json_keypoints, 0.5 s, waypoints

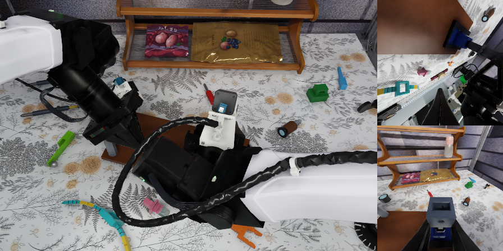R 290 -70 150, 92 -29 -28, -29 -96 1, 34. L 264 78 127, -31 -59 -74, 13 -80 58, 0. Camera -30 4 590, 59 -2 -81, -2 -100 1
{"right": {"points": [180.5, -36.0, 183.8, 298.3, -44.4, 149.5, 282.4, -96.0, 150.0]}, "left": {"points": [302.0, 148.5, 216.4, 265.7, 69.7, 132.9, 263.1, 85.7, 121.3]}}

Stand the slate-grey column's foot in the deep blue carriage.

{"right": {"points": [179.5, -35.3, 176.7, 292.6, -58.4, 142.4, 286.9, -77.6, 142.4]}, "left": {"points": [301.1, 148.6, 217.3, 265.3, 69.5, 133.9, 262.9, 85.5, 122.1]}}
